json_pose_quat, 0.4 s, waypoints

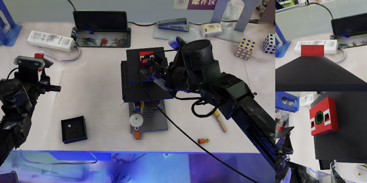R 366 -26 292, 50 66 -57, -4 -64 -77, 46. L 453 320 195, 96 3 -29, -4 -97 -23, 32. Camera 0 -2 862, 48 1 -88, -1 -100 -1
{"right": {"position": [0.366, -0.026, 0.292], "rotation": [0.407, -0.876, 0.126, -0.227], "gripper": 0.046}, "left": {"position": [0.453, 0.320, 0.195], "rotation": [0.083, -0.798, 0.085, -0.591], "gripper": 0.032}}

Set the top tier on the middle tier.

{"right": {"position": [0.352, -0.023, 0.284], "rotation": [0.398, -0.875, 0.234, -0.144], "gripper": 0.059}, "left": {"position": [0.436, 0.254, 0.211], "rotation": [0.129, -0.758, 0.204, -0.607], "gripper": 0.021}}
